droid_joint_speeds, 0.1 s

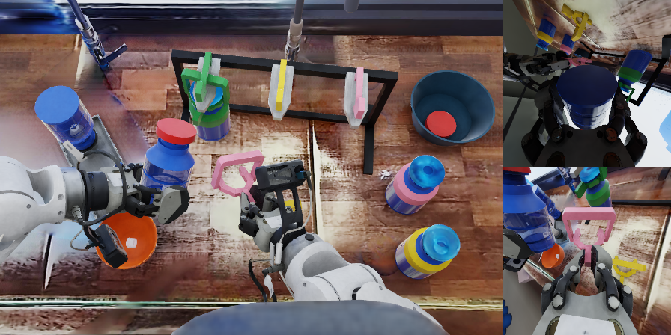R joints -61 -66 42 -126 -50 46 48, 420 27 149, 73 51 -46, 34 -85 -40, 10. L joints 27 -21 -26 -106 169 23 38, 433 148 175, 26 -82 -51, 76 50 -42, 85. Camera 166 20 893, 38 0 -92, 0 -100 0

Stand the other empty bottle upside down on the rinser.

[-0.04, -0.17, -0.24, 0.25, -0.39, 0.03, -0.01, 1.00, 0.10, 0.23, -0.01, -0.32, 0.02, -0.43, -0.26, 0.38]
